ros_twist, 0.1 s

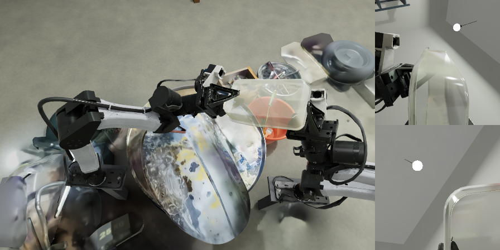R 76 -205 885, 22 52 83, 36 74 -56, 3. L 132 -68 827, -13 -84 52, -11 54 84, 36. Camera -195 42 1253, 49 2 -87, 7 -100 2

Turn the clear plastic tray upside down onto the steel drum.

right_twist: {linear: {x: -0.017, y: -0.016, z: 0.011}, angular: {x: 0.05, y: -0.02, z: 0.05}}
right_gripper: {position: 0.000}
left_twist: {linear: {x: -0.027, y: -0.008, z: -0.003}, angular: {x: 0.00, y: -0.05, z: -0.06}}
left_gripper: {position: 0.029}
